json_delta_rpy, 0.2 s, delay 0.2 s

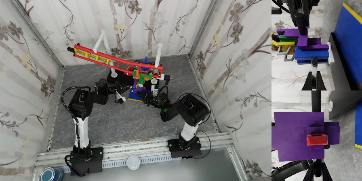R 323 -57 128, 62 78 -10, -5 -9 -99, 13. L 402 9 110, 14 -99 -9, 1 10 -100, 8. Camera -129 -4 961, 50 -3 -86, -10 -99 -2

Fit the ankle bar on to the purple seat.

{"right": {"position": {"x": 0.6, "y": 0.7, "z": 0.7}, "rotation": {"roll": -0.1, "pitch": -0.2, "yaw": 0.3}, "grip": 0.00}, "left": {"position": {"x": 0.1, "y": 0.4, "z": 0.2}, "rotation": {"roll": -0.1, "pitch": 0.2, "yaw": 0.2}, "grip": 0.24}}
